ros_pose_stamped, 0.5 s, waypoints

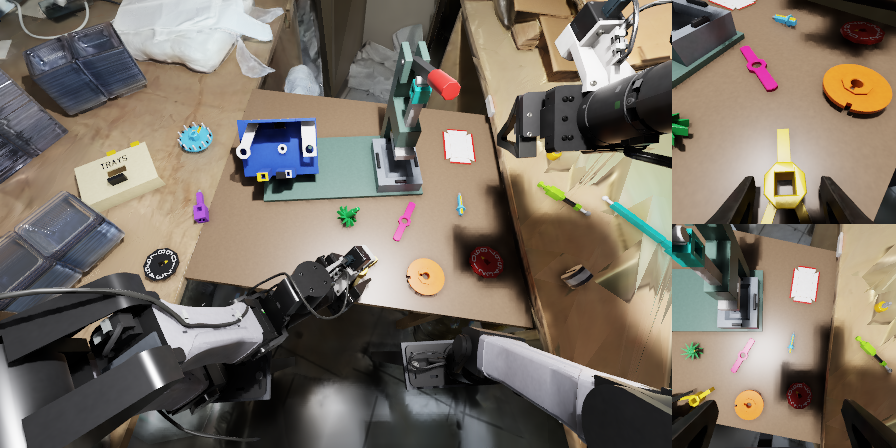R 276 -277 308, 49 -1 -87, 1 -100 2, 92. L 177 -52 29, 44 -74 -51, -86 -51 1, 48. Camera 32 10 599, 41 -4 -91, -6 -100 1
right_pose: {position: {x: 0.2761, y: -0.2771, z: 0.3079}, orientation: {x: 0.967, y: 0.008, z: 0.254, w: 0.008}}
right_gripper: {position: 0.0920}
left_pose: {position: {x: 0.1774, y: -0.0518, z: 0.0293}, orientation: {x: 0.755, y: -0.427, z: 0.431, w: 0.248}}
left_gripper: {position: 0.0478}

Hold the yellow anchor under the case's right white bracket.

right_pose: {position: {x: 0.2760, y: -0.2770, z: 0.3080}, orientation: {x: 0.967, y: 0.007, z: 0.254, w: 0.008}}
left_pose: {position: {x: 0.1774, y: -0.0518, z: 0.0293}, orientation: {x: 0.756, y: -0.422, z: 0.434, w: 0.247}}
left_gripper: {position: 0.0041}
